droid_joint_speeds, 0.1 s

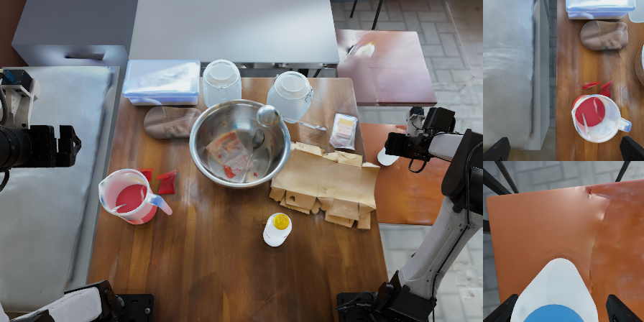R joints -23 134 76 -7 -6 -11, 460 -485 -64, 45 -7 -89, -18 -98 -1, 76. L joints 13 76 98 -84 6 12, 271 356 325, 48 0 -88, 0 -100 0, 95. Camera -2 24 861, 41 -2 -91, -1 -100 1

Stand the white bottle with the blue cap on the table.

[0.00, 0.01, 0.03, -0.05, 0.01, 0.00, 0.65, 0.00, 0.00, 0.00, 0.00, 0.00, 0.00, 0.00]
